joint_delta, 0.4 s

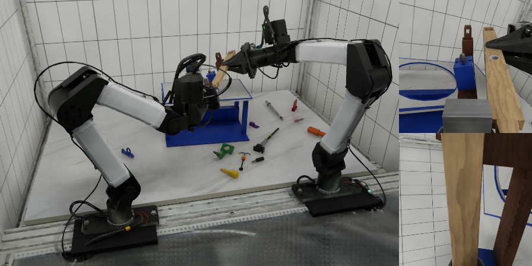R joints 20 74 63 -12 -37 68, 335 -76 300, 49 82 -31, -4 -33 -94, 12. L joints -70 68 32 36 -44 -15, 227 14 267, 89 -45 -1, -43 -86 26, 24. Camera -759 259 685, 85 -19 -49, -22 -98 0

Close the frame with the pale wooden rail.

R507508513529508510488 L498501497505532499476
